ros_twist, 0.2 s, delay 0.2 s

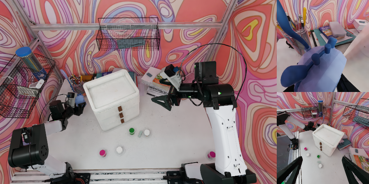R 258 -145 430, 36 84 -40, 92 -40 0, 97. L 428 319 108, 86 -31 -40, -32 -95 5, 59. Camera -110 -60 884, 62 0 -78, -2 -100 -1

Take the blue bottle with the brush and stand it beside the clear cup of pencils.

right_twist: {linear: {x: 0.000, y: 0.000, z: 0.000}, angular: {x: 0.00, y: 0.00, z: 0.00}}
right_gripper: {position: 0.097}
left_twist: {linear: {x: 0.020, y: 0.015, z: -0.082}, angular: {x: 0.01, y: 0.01, z: 0.19}}
left_gripper: {position: 0.051}
